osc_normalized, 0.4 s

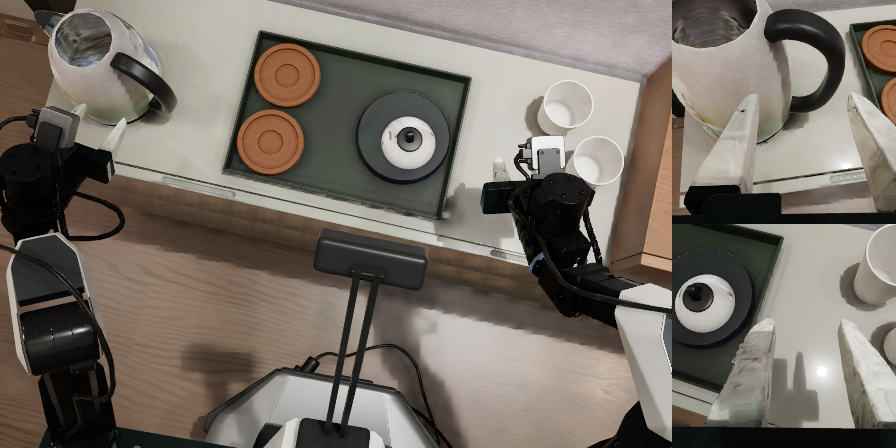R 437 -191 452, 76 19 -62, 23 -97 -3, 41. L 391 385 488, 87 -18 -46, -19 -98 2, 56. Camera 129 13 1596, 16 3 -99, 17 -99 0

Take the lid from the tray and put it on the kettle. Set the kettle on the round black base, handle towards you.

[0.054, 0.273, -0.111, -0.018, 0.008, 0.083, 0.20, 0.000, 0.000, 0.000, 0.000, 0.000, 0.000, -0.11]
